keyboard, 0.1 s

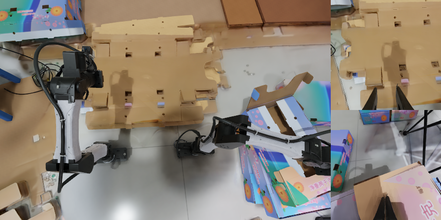R 656 724 69, 79 61 -5, -7 0 -100, 0. L -266 673 408, 1 78 63, 100 0 -2, 25. Camera 1017, 3 93 36, 100 -3 0

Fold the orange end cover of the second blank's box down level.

R> d1 r4
